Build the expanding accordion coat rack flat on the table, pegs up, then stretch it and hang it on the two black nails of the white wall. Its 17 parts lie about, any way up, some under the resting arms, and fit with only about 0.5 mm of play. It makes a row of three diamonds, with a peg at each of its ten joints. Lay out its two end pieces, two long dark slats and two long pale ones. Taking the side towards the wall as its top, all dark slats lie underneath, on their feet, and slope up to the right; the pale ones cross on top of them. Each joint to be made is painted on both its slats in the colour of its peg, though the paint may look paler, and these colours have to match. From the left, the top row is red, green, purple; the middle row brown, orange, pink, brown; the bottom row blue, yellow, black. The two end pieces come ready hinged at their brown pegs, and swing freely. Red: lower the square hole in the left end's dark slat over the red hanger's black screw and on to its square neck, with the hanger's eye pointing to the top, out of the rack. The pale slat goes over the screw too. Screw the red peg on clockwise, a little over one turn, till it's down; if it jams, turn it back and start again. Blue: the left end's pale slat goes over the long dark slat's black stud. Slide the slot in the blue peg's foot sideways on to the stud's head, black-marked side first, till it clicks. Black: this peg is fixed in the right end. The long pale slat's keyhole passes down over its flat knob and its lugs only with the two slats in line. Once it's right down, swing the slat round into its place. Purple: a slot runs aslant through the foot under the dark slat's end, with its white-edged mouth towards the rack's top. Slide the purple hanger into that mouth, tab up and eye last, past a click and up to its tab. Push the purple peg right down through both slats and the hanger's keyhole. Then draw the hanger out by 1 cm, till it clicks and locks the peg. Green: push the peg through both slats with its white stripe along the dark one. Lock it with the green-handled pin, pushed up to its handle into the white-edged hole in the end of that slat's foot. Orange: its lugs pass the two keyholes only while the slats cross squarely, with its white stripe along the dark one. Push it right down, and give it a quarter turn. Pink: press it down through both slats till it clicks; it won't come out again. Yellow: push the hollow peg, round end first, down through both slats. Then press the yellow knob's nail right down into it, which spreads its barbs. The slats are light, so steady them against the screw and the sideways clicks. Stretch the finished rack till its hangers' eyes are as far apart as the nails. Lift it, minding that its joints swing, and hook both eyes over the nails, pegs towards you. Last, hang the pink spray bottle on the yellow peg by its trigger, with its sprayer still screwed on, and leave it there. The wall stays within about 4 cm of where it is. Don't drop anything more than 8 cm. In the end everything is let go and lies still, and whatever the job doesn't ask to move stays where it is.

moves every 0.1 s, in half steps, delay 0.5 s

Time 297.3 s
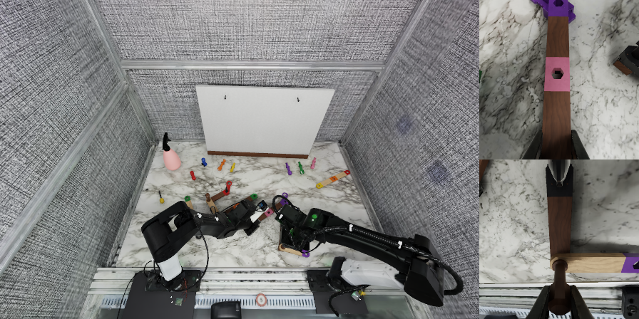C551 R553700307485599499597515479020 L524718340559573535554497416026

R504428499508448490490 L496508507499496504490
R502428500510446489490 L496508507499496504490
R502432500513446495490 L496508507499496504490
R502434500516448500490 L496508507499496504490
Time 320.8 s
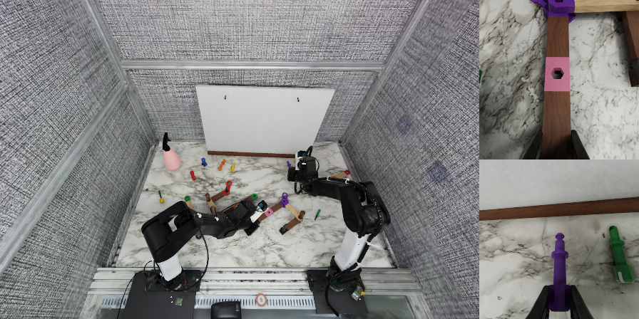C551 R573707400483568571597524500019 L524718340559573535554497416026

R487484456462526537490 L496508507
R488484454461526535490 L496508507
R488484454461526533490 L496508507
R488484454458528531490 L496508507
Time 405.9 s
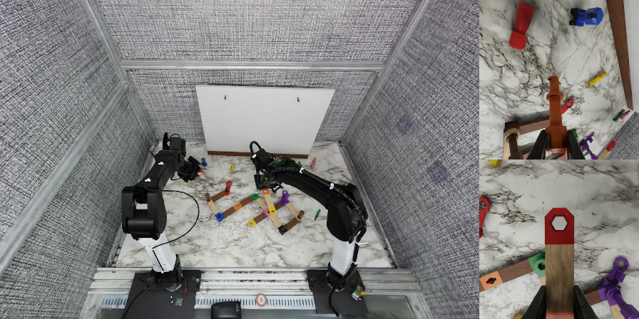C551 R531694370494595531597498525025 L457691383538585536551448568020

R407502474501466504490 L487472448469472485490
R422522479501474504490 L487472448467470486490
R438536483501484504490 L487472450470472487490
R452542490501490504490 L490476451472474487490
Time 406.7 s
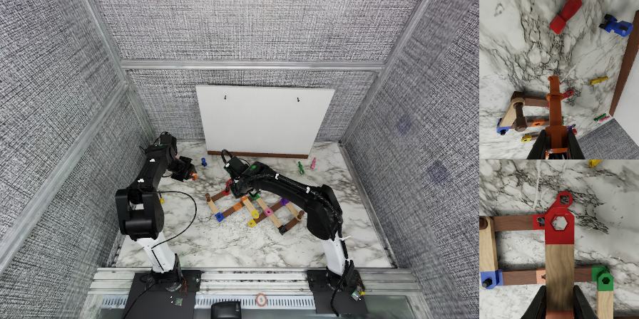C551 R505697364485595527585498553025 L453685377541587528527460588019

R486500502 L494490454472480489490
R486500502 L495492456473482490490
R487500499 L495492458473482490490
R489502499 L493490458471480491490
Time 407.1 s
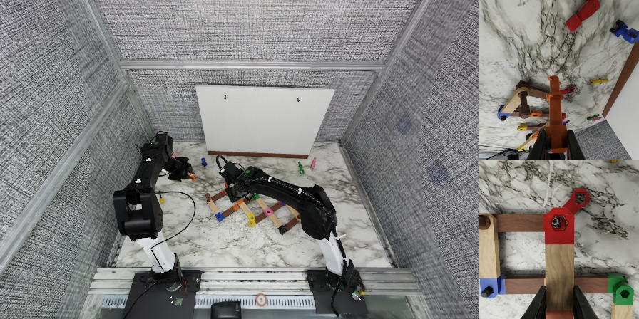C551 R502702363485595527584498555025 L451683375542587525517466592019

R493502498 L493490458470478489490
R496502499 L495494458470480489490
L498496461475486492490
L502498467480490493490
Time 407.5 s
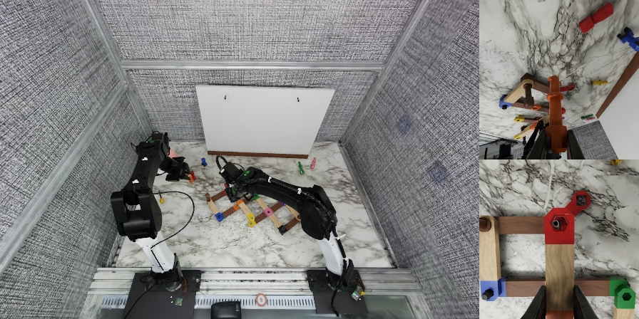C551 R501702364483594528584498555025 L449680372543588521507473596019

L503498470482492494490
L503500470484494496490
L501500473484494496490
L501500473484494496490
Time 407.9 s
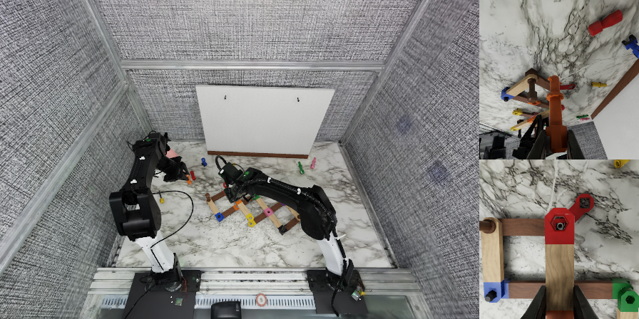C551 R500702364482594529583499555025 L448679370544588519500479598019

L502500475487496497490
L501498481491496498490
L501498489
L501498496
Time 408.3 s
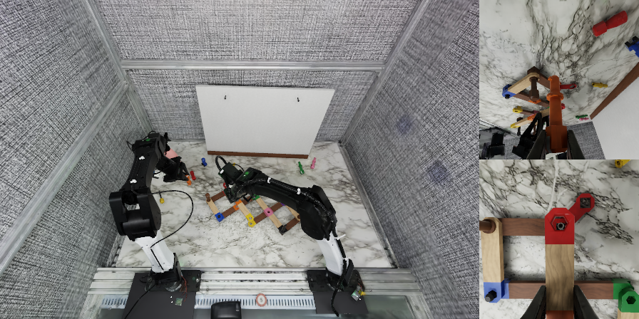C551 R500702364482594528583499555025 L448679369545588518498481598019

hold
hold
hold
hold
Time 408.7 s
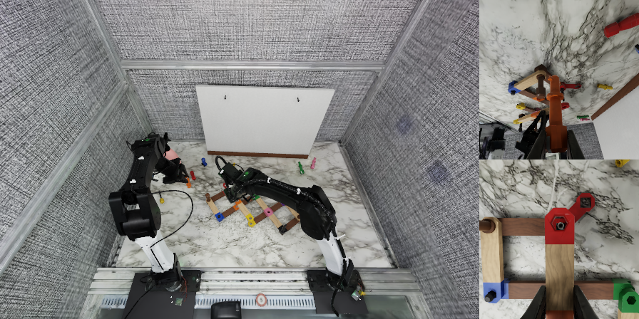C551 R500702364482594528583499555025 L448679367546588514496487599019

R503502503
R505508505498502499490
R507514504
R505518503
R504518501
R502522501
R504524501
R506528499
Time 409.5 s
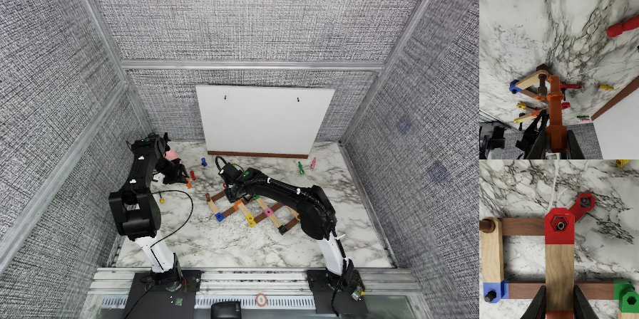C551 R500703364483594528583499555025 L448679367546588513496487599019

R506530499
R506526500
R506520500
R504516501
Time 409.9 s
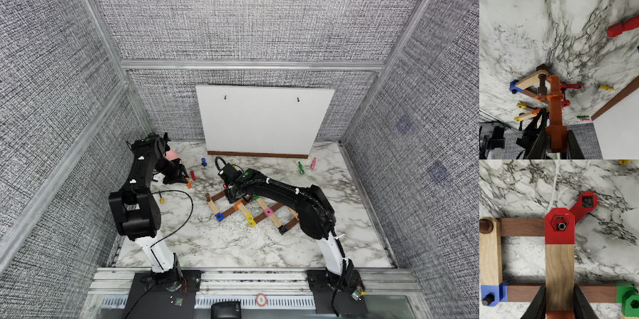C551 R499704364482594528583499556025 L448679367546588513496487599019

R506512499
R506512499
R506512499
R506512499
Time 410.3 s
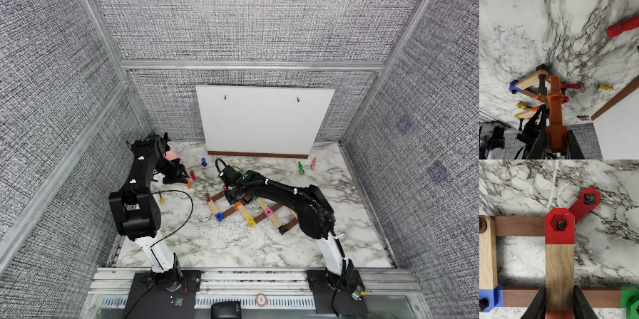C551 R500707364483595528583499556025 L448679367546588513496487599019

R506510499
R504506501
hold
hold
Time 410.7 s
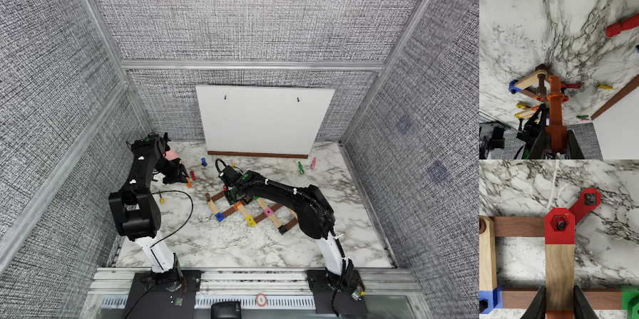C551 R500707364483594528583499556025 L448678367546588514496486599019

hold
hold
R503502503
R503504503
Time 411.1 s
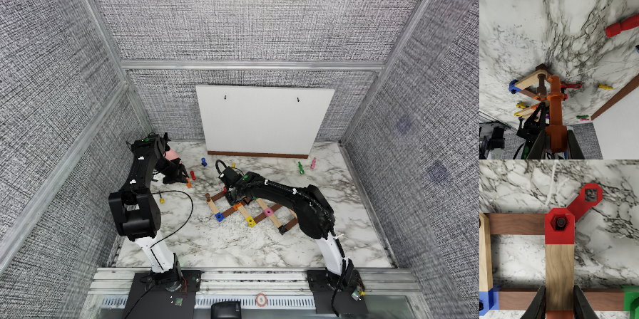C551 R500709363483595527583499556025 L448679367546588514496487599019

R503506503
R502508501
R500510500
R500510500
R498510500
R500512500
R502514500
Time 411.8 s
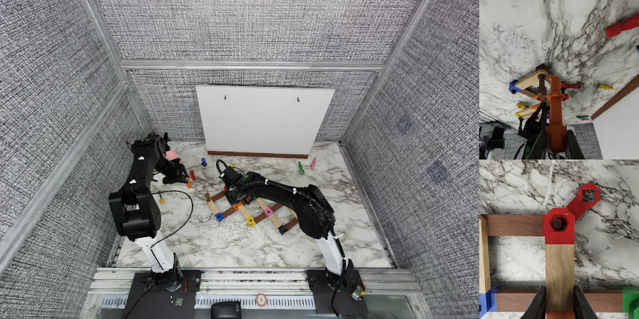C551 R501709364483595527583499555025 L448679367546588514496487599019

R501514498
R503512497
R505512497
R505512497
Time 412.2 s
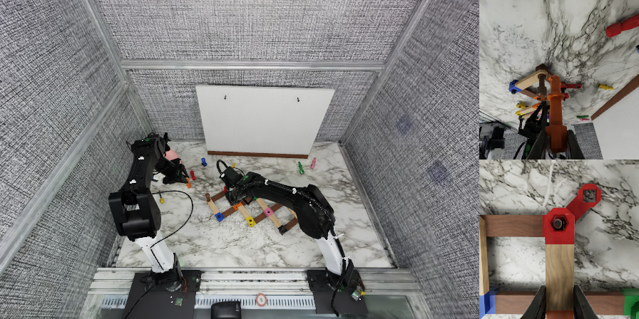C551 R500710364482594528583500555025 L448679367546588514496487599019

R505512497
R505512497
R505510497
R505510497
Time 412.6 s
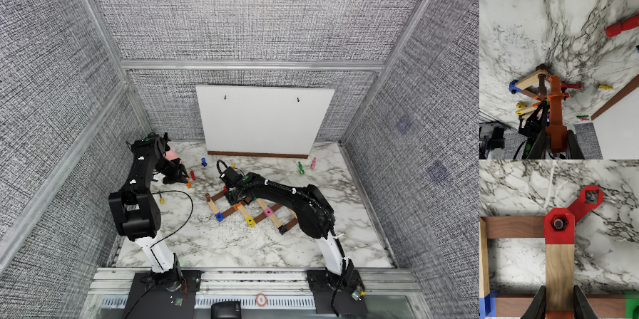C551 R500710364481594528583500555025 L448679367546588514496487599019

R505510497
R505510497
R505510497
R505510497
R505510497
R505510497
R505510497
R505510497
R505504497
R505500495
R505496497
R505492497
R503492497
R501490498
R501490498
R501490498
R502490500
R493468506505498505490
R489460507506498507490
R489460507506498507490
R489462507506500507490
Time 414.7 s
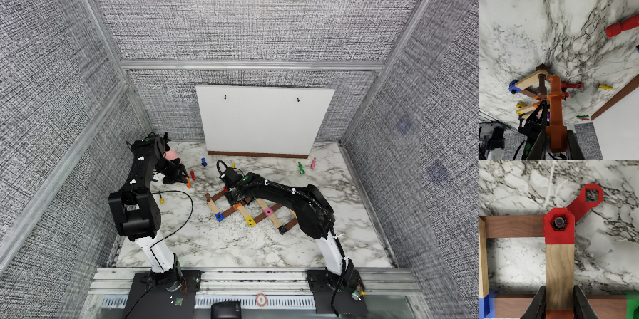C551 R501713363485596525583498555025 L448679367546588514496487599019

R488464509508500508490
R488466509508500508490
R488468509508500508490
R488476509506500507490
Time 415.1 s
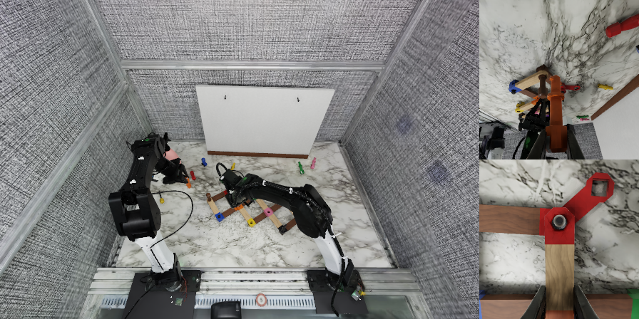C551 R502714363486596524583498555025 L448679367546588514496487599019

R490486509503500505490
R493496506
R496502501
R496504501
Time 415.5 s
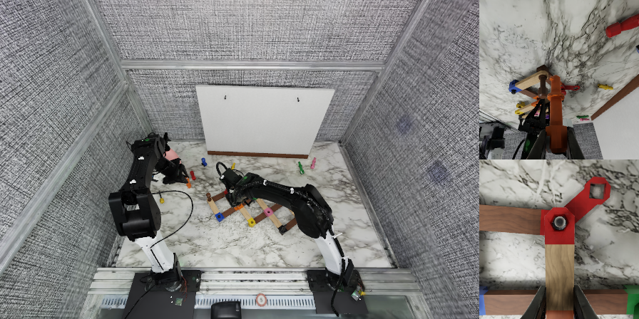C551 R502711363486596525583498555025 L448679367546588514496487599019

R498504500
R500504500
R500504498
R500504498
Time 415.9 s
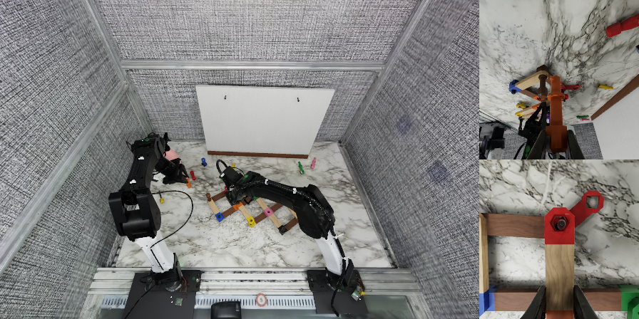C551 R501709364484595527583498555025 L448679367546588514496487599019

R500504498
R500506498
R500504498
R500504498
R501504498
R503504495
R505502495
R507502494
R509500494
R510500491
R508498492
R508498492
R507498494
R507498494
R507498494
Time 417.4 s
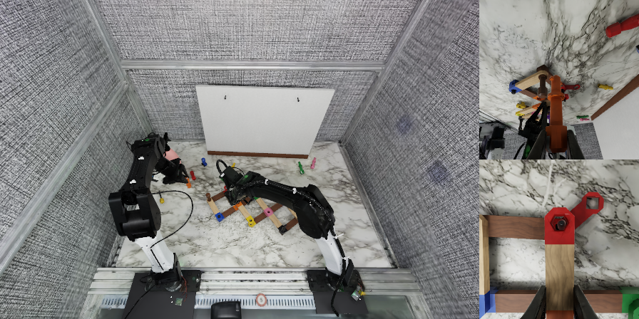C551 R501709364483595527583499555025 L448679367546588514496487599019

R507498494
R505498497
R501498498
R500498500
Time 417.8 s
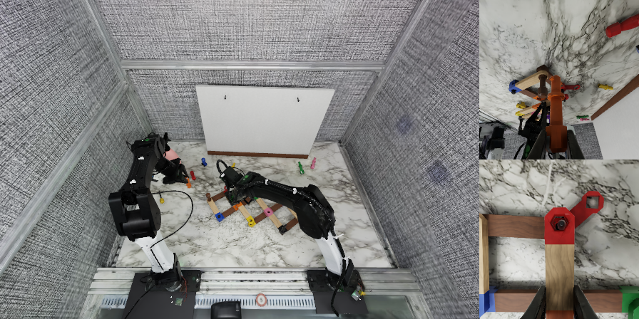C551 R501709364483595527583499555025 L448679367546588514496487599019

hold
hold
R502500500
R503500497
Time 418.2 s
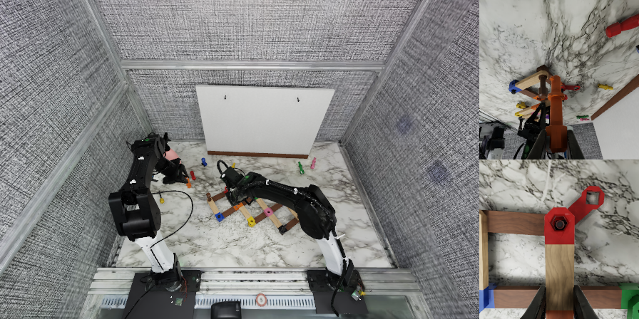C551 R502709363483595527583499555025 L448679367546588514496487599019

R503500497
R503502497
R502504500
R502508500
R500508500
R499508502
R499506502
R499504502
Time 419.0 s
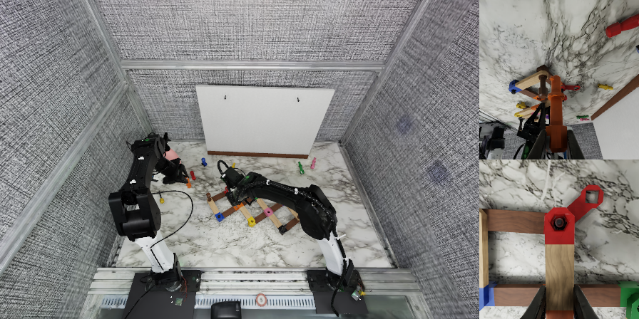C551 R502709363484595527583499555025 L448679367546588514496487599019

R500506500
R500506500
R500506500
hold
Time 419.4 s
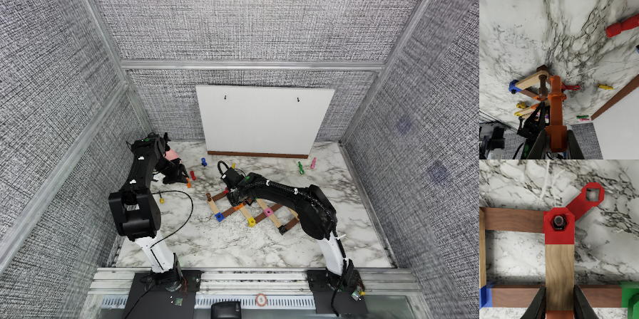C551 R502709363484595527583499555025 L448679367546588514496487599019

hold
hold
R500504500
R500506500
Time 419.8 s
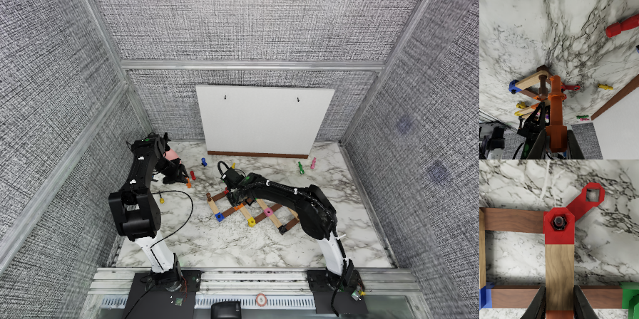C551 R502710363483595527583499555025 L448679367546588514496487599019

R500508500
R500510500
R500510500
R500508500
R500506500
R500508500
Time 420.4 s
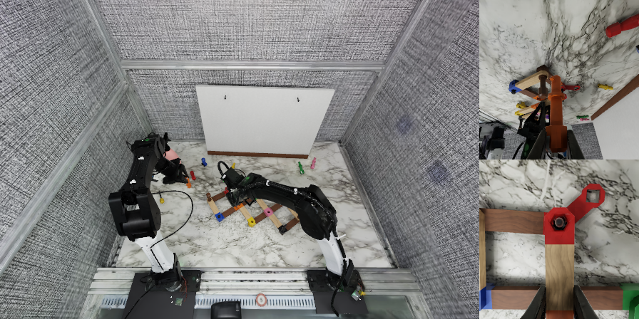C551 R502710363483595527583499555025 L448679367546588514496487599019

R502508500
R502508500
R502508500
R500506500
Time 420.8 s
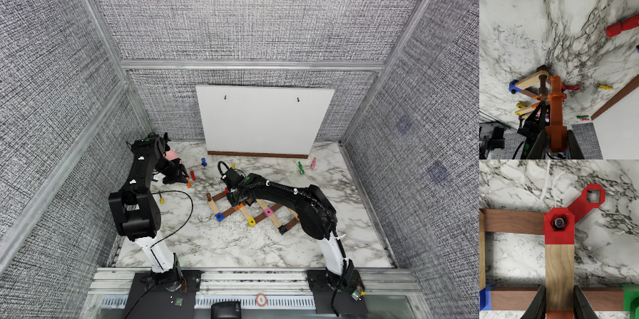C551 R502710363483595527583499555025 L448679367546588514496487599019

R500506500
R500506500
R500506500
R500504500
R500504500
R500504500
R500504500
R500504500
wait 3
R500502500
R500504500
R500508500
R500510500
R500512500
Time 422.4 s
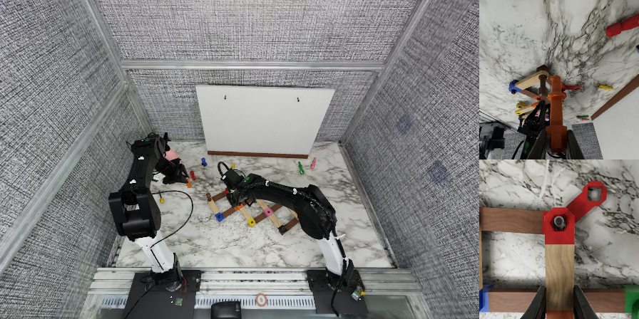C551 R502711363483595527583499555025 L448679367546588514496487599019

R500514500
R502514500
R502512500
R502510500
R502510500
R502508500
R502508500
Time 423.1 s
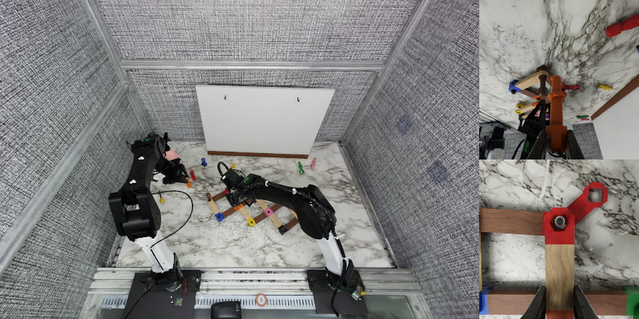C551 R502712363483595527583499555025 L448679367546588514496487599019

R502506500
R502504500
hold
hold
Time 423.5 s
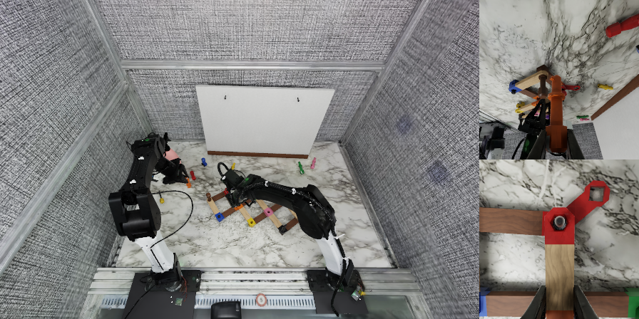C551 R502712363483595527583499555025 L448679367546588514496487599019

hold
hold
R502502500
R502506500
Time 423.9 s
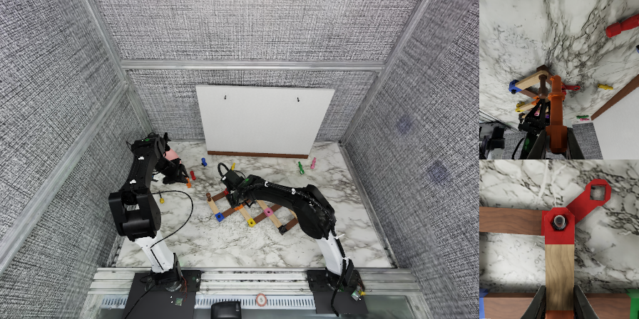C551 R502713363483595527583499555025 L448679367546588514496487599019

R502508500
R500508500
R500506500
hold
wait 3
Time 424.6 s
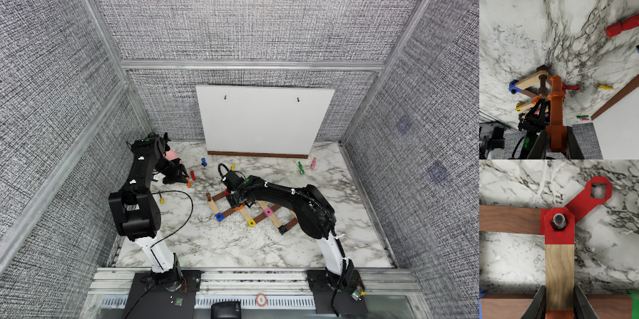C551 R502714363483595527583499555025 L448679367546588514496487599019

R499500502
R495500503
R493498504
R489498507
R487498507
R485496508
R489496505
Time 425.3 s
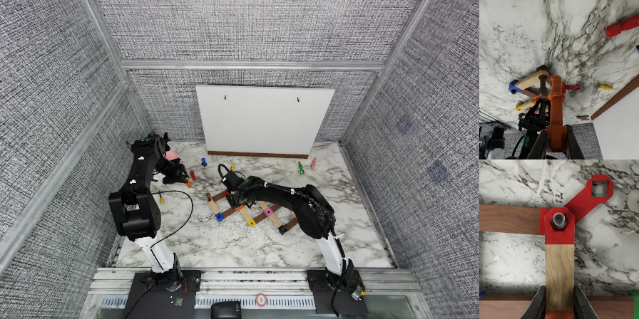C551 R502715363483595527583499555025 L448679367546588514496487599019

R492496502
R494498501
R494496501
R494496501
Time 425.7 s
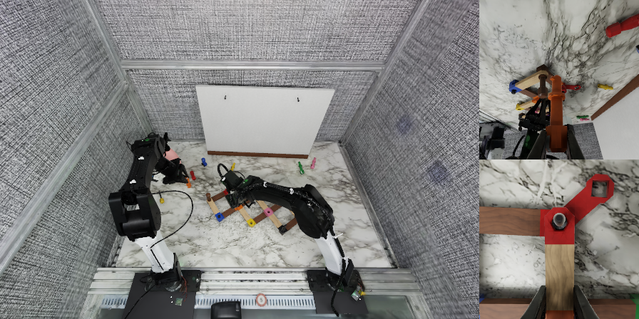C551 R501715363483595527583499555025 L448679367546588514496487599019

R496498501
hold
hold
hold
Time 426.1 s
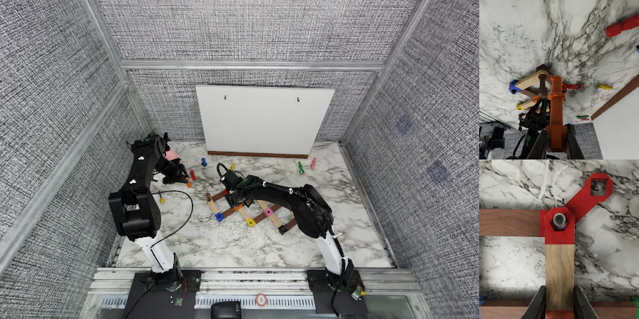C551 R501715364483595527583499555025 L448679367546588514496487599019

R498498499
hold
hold
hold
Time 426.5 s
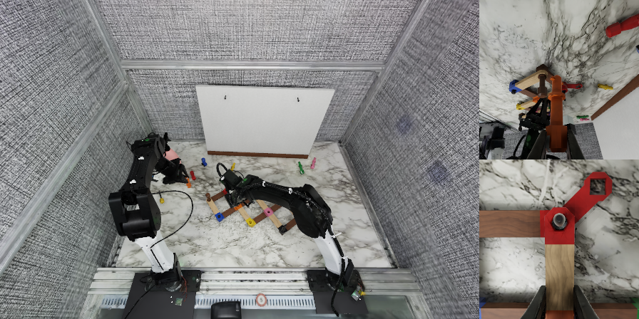C551 R500715364483595527583499555025 L448679367546588514496487599019

hold
hold
R498498500502500500526
R500498500502500500526
R500500500502500500518
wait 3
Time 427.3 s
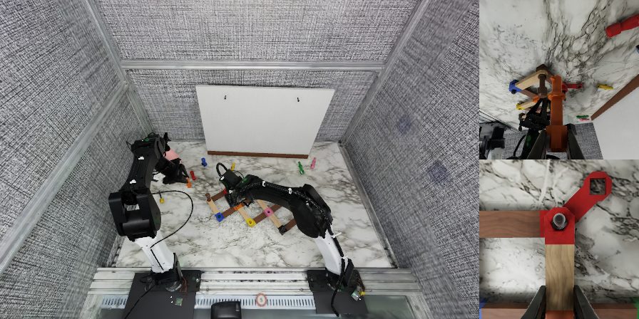C551 R500715364483595527583499555032 L448679367546588514496487599019

hold
hold
hold
hold
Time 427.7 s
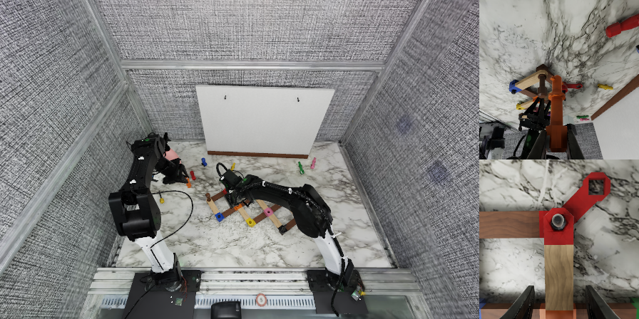C551 R500715364484595527584498555050 L448679367546588514496487599019

hold
hold
hold
hold
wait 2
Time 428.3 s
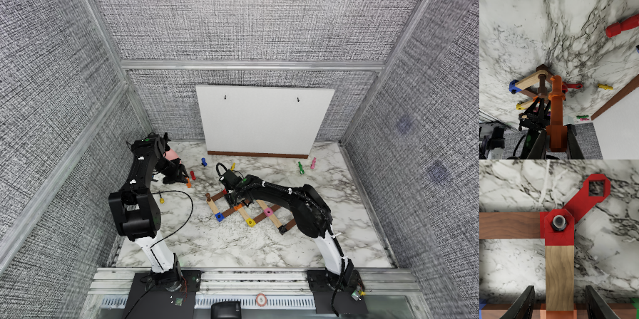C551 R500714364484595528583498555050 L448679367546588514496487599019

hold
hold
R501478498 L529498493498504500490
R505460495 L559496487498508499490
R506446492 L576496483496508499490
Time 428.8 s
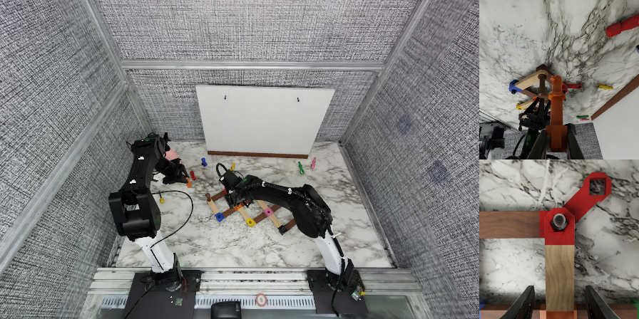C551 R500715364484595528583498555050 L448679367546588514496487599019

R520428499503498505500 L586494480496508501490
R531408507509496510500 L582494483496504501490
R536404511512496514500 L573496485499502502490
R556420517514492515500 L571498488497502503490
R570442525514490515500 L571500488497502503490
R577456528516488514500 L571500488497502503490
R571452534519486518500 L573500487497502503490
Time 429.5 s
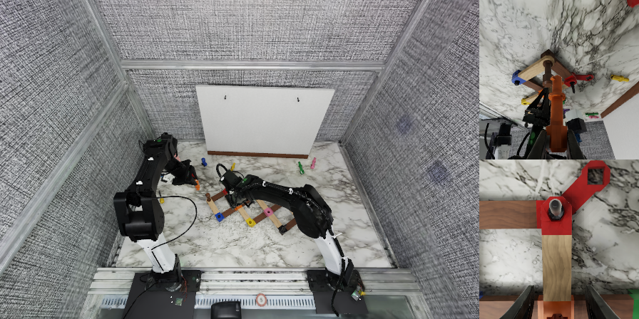C551 R503712362485595527583497556050 L462678363547588508503490599019

R565446535522482523500 L573500487497502503490
R560442534522480523500 L573500487499502504490
R560442534525480525500 L574500491499502504490
R558442535524480523500 L575500493499502502490
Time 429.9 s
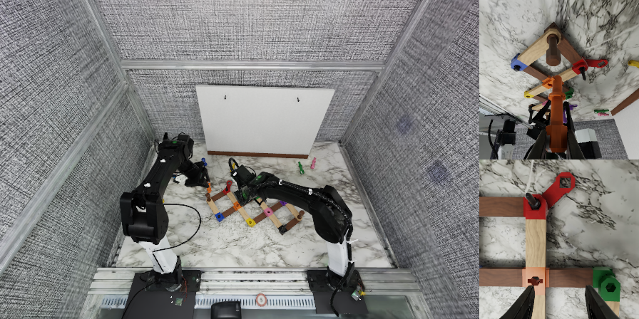C551 R515705364482593531582498557050 L475678360547588503508492599019

R559446530524478523500 L576500497499500502490
R560446532524478523500 L567520503497500503490
R557448529524478521500 L555538506495502503490
R548450525523478519500 L543548508495500505490
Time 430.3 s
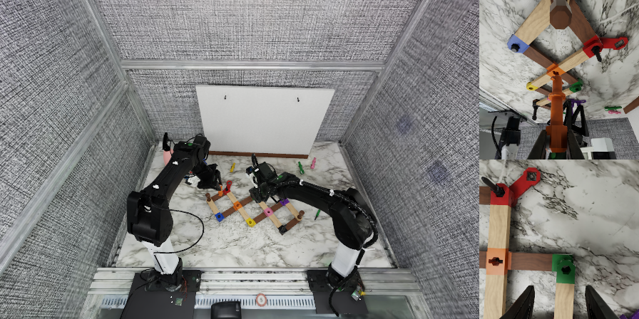C551 R529701368474590536580499560050 L488678356546589499513494599019

R532454519521480517500 L533544508497500505490
R511460512518482514500 L520548507
R495466505513486511500 L510552508
R488468503511488510500 L504554509
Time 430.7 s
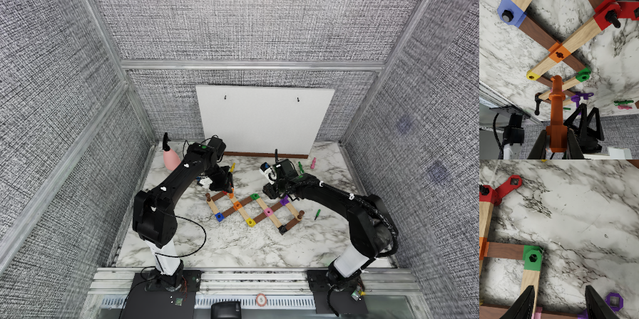C551 R541699372467585541578500563050 L498678354546589497516495599019

R490470502508492508500 L505548511
R493472504508494508500 L505542511
R493472504508494508500 L504540509
R495476503508496506500 L504540507
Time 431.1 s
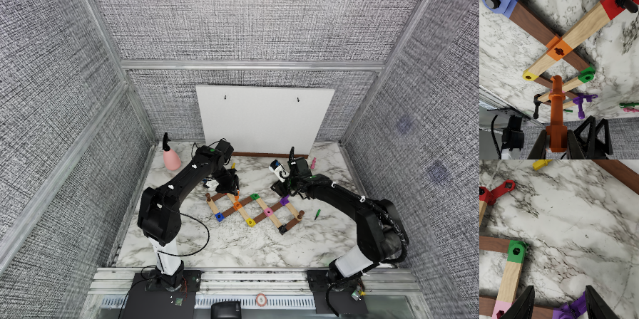C551 R548696375461581544574499567050 L502682354546589496517496598019

R497484503505498505500 L502540508
R498494500 L502538508
L501532506
L501528506
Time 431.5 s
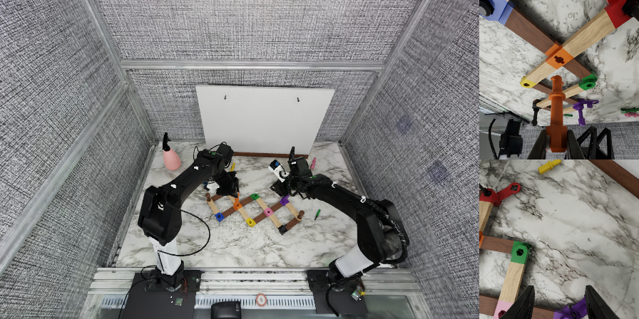C551 R547695375458579544572499569050 L503687354546589496517496598019

L501524506
L501522504
L500524502
L500524502495500503490
